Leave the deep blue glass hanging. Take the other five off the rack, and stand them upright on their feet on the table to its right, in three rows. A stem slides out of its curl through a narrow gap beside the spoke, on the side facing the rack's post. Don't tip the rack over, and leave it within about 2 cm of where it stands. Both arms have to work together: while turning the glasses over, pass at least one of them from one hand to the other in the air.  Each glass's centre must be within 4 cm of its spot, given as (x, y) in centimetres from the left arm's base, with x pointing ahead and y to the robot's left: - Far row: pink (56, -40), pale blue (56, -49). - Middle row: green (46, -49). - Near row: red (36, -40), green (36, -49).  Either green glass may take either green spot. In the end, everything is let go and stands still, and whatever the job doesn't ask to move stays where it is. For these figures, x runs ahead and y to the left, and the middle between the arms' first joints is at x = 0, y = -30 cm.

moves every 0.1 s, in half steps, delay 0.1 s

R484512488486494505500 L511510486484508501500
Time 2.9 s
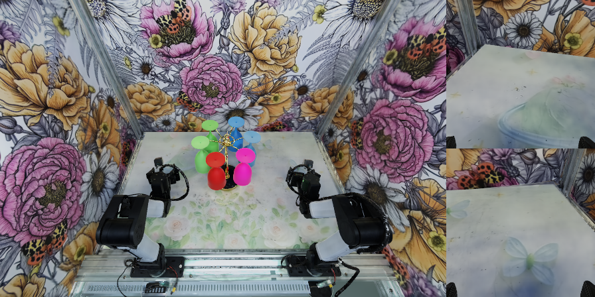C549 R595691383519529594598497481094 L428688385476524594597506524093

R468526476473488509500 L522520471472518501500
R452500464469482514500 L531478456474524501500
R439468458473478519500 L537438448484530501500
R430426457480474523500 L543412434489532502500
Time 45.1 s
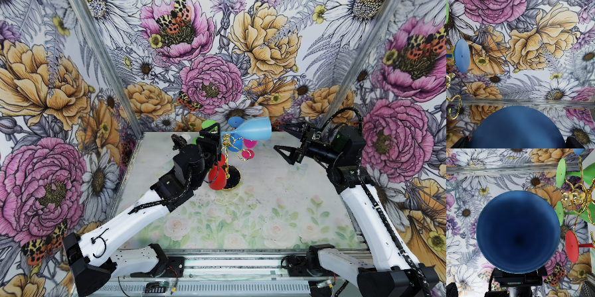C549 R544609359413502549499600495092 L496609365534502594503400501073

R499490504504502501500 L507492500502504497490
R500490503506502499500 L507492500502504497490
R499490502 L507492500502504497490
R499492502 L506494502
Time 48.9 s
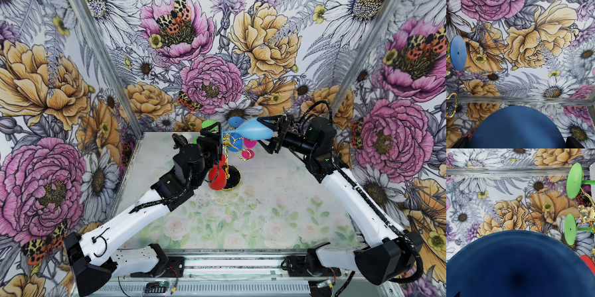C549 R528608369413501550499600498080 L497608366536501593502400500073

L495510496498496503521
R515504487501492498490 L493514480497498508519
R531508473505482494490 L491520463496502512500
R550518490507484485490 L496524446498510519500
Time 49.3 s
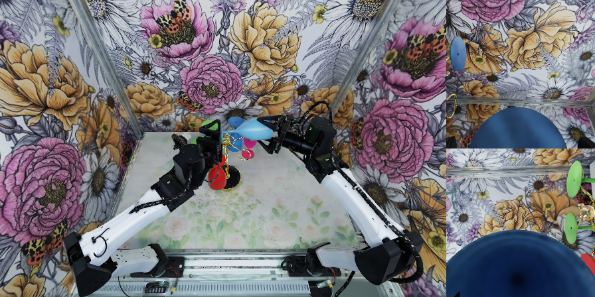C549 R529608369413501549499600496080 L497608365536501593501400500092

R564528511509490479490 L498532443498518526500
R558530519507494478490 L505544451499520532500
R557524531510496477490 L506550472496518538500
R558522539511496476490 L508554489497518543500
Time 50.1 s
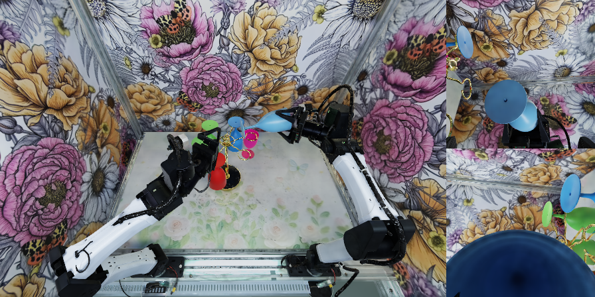C549 R548611382415511551515599505080 L495609357547505588517402496092

R565514540515498477490 L506538515500518543500
R551516529510498480490 L512538511499516537500
R549526525509496479490 L511540508499518537500
R552526524510496477490 L506538509499518537500
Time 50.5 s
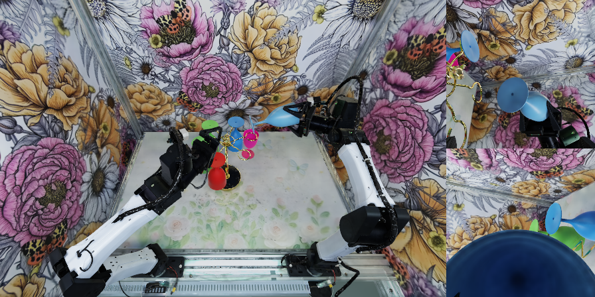C549 R558611390417515554525596512080 L495610360550510586530405493092

R566522535513500477490 L500530513502518540500
R556524525509500482490 L501528508502516534500
R555528524507500480490 L501532508501518536500
R557528528507500480490 L499534512501518538500
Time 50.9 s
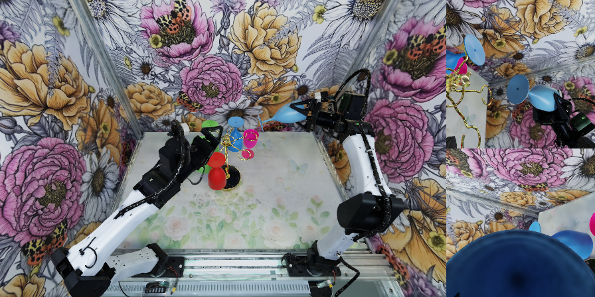C549 R567613397421520558536592517080 L494611362553514583541409489092

R566526538510502477490 L497534518502518540500
R550526523505500484490 L501532508500516533500
R547542521504500478490 L500536510502518537500
R546554522505500471490 L496536515503520542500
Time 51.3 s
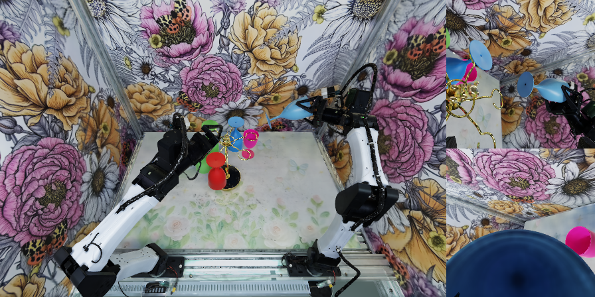C549 R576615404425523562545586522080 L493612366556519581551415485092

R544550521505500474490 L495534516504518538500
R533570523502500464490 L494538521503520542500
R521586521500498457490 L494542521504524548500
R510596523499496449490 L489544527504526554500
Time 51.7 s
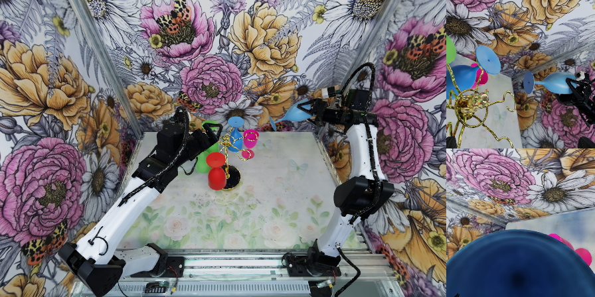C549 R581622409430532564558578525080 L492613370557525579562425479092

R505604524497494445490 L488548526505528556500
R497582510496494459490 L494546511500524543500
R491580506495492461490 L494548508500526543500
R489582504493494460490 L492548511499528544500
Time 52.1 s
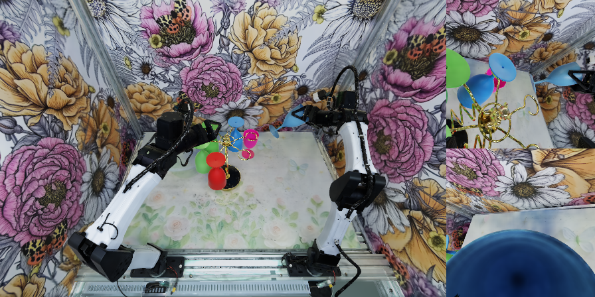C549 R582634414439546564574562526080 L489616376557533575574440470092

R489576502493494467490 L492542511499522537500
R482594507488494463490 L489546512500524540500
R482604514490494457490 L487552510499528544500
R489588512491494466490 L488542509498524536500
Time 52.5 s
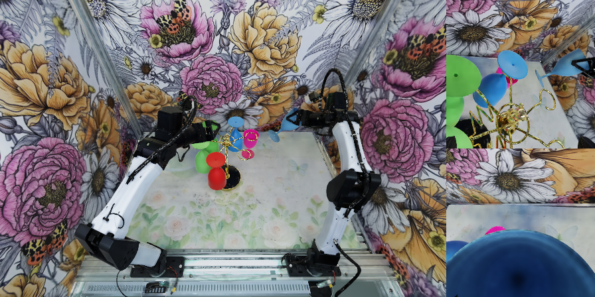C549 R579641417447556564584547528080 L487618380557540571580453462092

R483592512491494463490 L484544511499526537500
R483590515494496458490 L483550509498528539500
R486578512497496465490 L484544508499524534500
R479584517499496462490 L482548511498524536500
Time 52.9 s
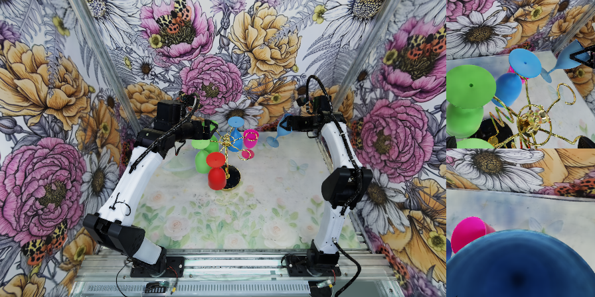C549 R575652419457566561590532529080 L484620385556547568583468454092

R481586525503498457490 L479550511497526540500
R489574524502498461490 L483542509497524533500
R477578523501498466490 L479546511496524535500
R477578520502498471490 L481548508496522535500
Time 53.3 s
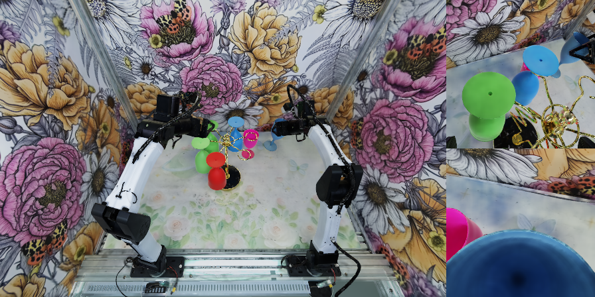C549 R569662423469572562594514530080 L481623390554553566583482447092

R475578516502496474490 L480544510497522533500
R480576507497496480490 L483542509495518529500
R490566497494496485490 L485540506495516524500
R497558490492496491490 L488536506495512519500
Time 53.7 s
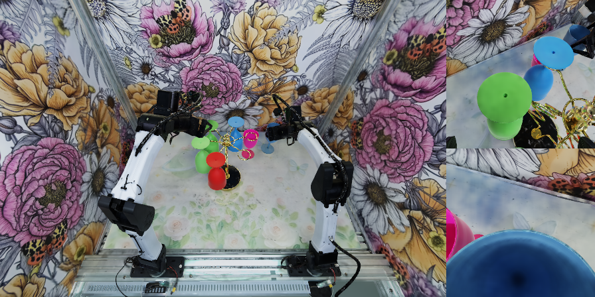C549 R564671425476574563595504532080 L479625394551558564580495440092

R500550487490496493490 L489534502492510517500
R498548486489496494490 L492532501492510514500
R495546484489494494490 L492530501493508512500
R497542485490494497490 L491532496492506511500
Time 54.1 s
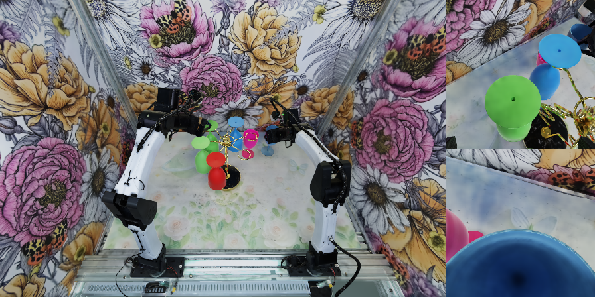C549 R564675425478575562595502531080 L478625397550559563578501437092

R498538486490496497490 L491526496493506510500
R500532487492496497490 L491520498494504508500
R500530487492496497490 L492516501495504506500
R500530487492496497490 L492516501494504508500
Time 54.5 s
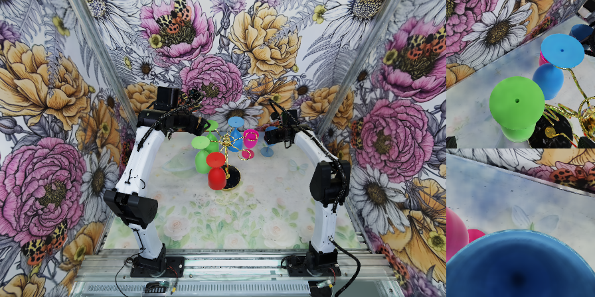C549 R564677425478576561595502532080 L477625398550559564577503436092

R498526486492496497490 L492522497492504507500
R500522487492496497490 L495528494491502506500
R499516492494496498490 L494532491488502506500
R500510493 L494532491488502506500
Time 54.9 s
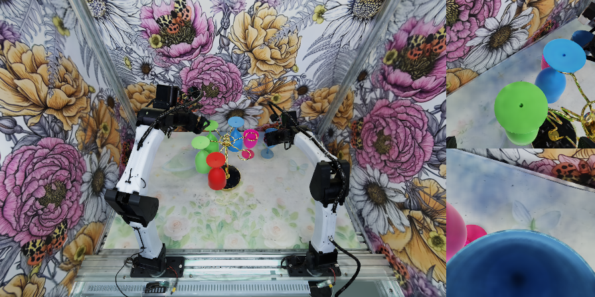C549 R563679424478577560594501533080 L477623399550558565577505436092

R500510493 L494532491488502506500
R499506494 L494532491488502506500
R499504494 L496528492489502504500
R500502497 L496524495492502504500
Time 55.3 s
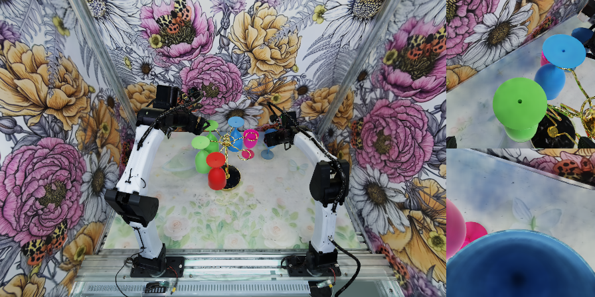C549 R564680423478578559594501534080 L477625398550560563576505436092

L498518499
L500512500
L500508500
R499496502 L500504500
